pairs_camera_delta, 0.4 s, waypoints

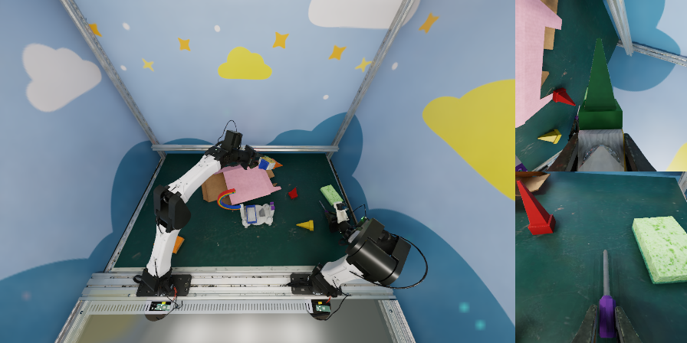R 365 218 819, -25 -37 89, 96 -20 19, 15. L 14 -58 781, 78 8 62, 37 -86 -36, 38. Camera 800, 2 -63 -78

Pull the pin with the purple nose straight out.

R: position x=+0 y=+10 z=+12 rotation rx=-0.1 ry=-0.1 rz=+0.2 grip=-6 | L: position x=+3 y=+2 z=+1 rotation rx=-0.5 ry=+0.5 rz=+0.1 grip=-38
